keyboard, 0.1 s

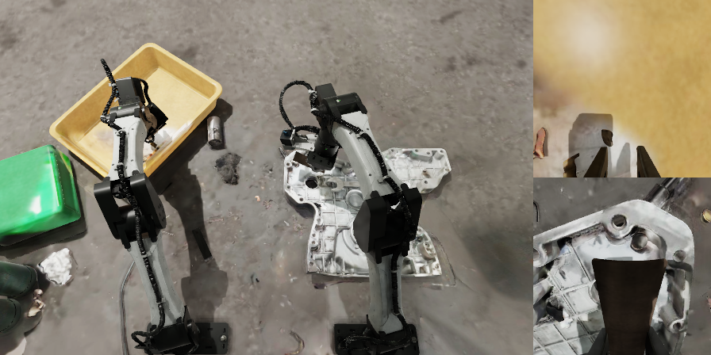R 137 791 368, -9 99 -6, 33 8 94, 28. L -344 840 523, -12 88 46, 73 -24 64, 23. Camera 885, 0 92 38, 100 0 0

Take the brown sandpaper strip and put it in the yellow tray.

R> a4 r4 s1 j1 x28 L> d4 r9 s3 e1
